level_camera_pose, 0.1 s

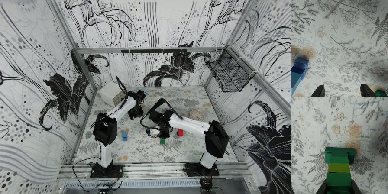R 111 806 318, 1 100 -1, -2 1 100, 31. L -76 781 442, 0 100 -1, 92 0 40, 46. Camera 906, -1 77 64, 100 1 0
R528702330501600499498501600031 L481695360500600499592500540046

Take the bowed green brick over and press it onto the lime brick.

R527701329500600498497502600054 L481695360500600499592500540045
